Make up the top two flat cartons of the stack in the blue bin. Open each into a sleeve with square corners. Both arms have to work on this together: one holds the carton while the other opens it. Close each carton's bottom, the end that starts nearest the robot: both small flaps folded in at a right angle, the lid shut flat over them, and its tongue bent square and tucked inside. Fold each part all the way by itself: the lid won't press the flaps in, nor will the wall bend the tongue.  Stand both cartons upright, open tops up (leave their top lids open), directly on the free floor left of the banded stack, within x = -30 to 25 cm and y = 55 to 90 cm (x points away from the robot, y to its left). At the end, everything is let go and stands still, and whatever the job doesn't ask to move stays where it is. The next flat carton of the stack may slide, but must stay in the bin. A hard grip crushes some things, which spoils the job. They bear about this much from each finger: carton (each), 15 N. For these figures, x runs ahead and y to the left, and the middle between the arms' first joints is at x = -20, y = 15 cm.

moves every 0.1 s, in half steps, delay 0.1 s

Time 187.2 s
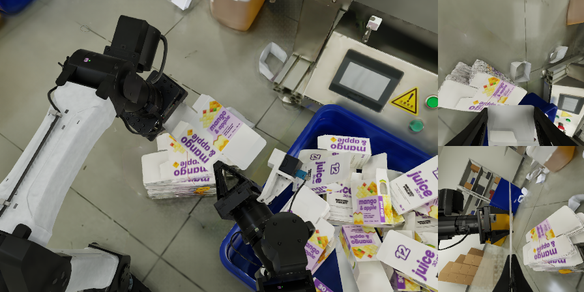C562 R500643318449505586541589519002 L479649347528590533562457566063

L500500500490508488500
R500502497503498495500 L500502500479516478500
R500502497507498489500 L502500499474520472500
R499504496520494473500 L503498500473524468500
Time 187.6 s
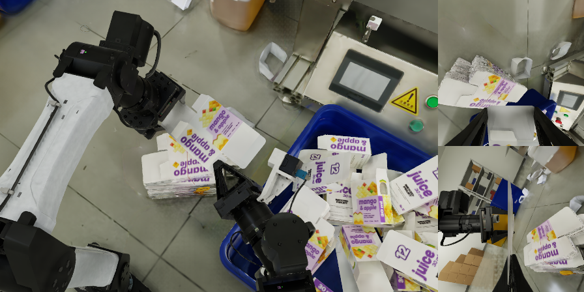C562 R500642318449504586541589520002 L479650347534591525561458567063

R496502495531492462500 L508498494474526465500
R495504494543490446500 L513498484476526468500
R494506492551488437500 L510496484481522474500
R493508488559488428500 L509494482489516483500
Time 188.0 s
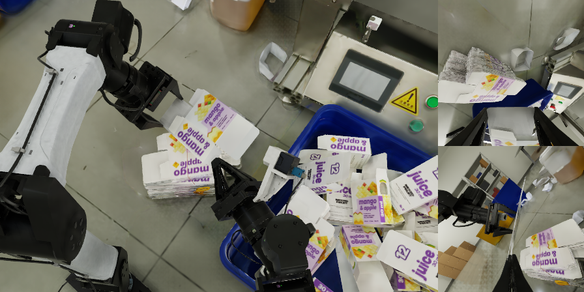C562 R499640318447499585554576535002 L478650350548587510561458567063

R493510485564486421500 L509492482493510488500
R493514485568486416500 L508494481495506491500
R493514485569486414500 L506494482494504492500
R492518484568486416500 L506496482494502492500
